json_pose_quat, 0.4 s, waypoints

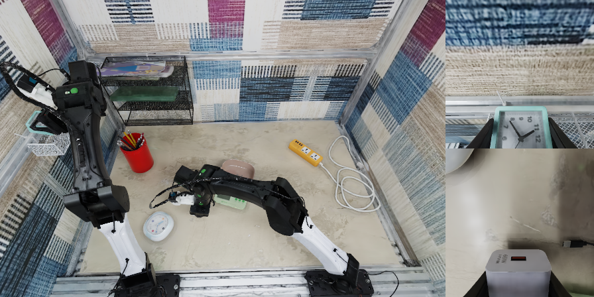R 258 149 35, 6 16 -99, 99 -10 4, 50. L 343 550 438, 2 95 -31, 100 -2 0, 55. Camera -140 62 875, 64 -1 -77, -3 -100 -1
{"right": {"position": [0.258, 0.149, 0.035], "rotation": [0.039, -0.739, -0.669, -0.073], "gripper": 0.050}, "left": {"position": [0.343, 0.550, 0.438], "rotation": [0.411, -0.576, -0.567, -0.421], "gripper": 0.055}}

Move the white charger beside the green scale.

{"right": {"position": [0.248, 0.149, 0.019], "rotation": [0.058, -0.703, -0.706, -0.056], "gripper": 0.034}, "left": {"position": [0.343, 0.554, 0.404], "rotation": [0.395, -0.595, -0.584, -0.387], "gripper": 0.041}}
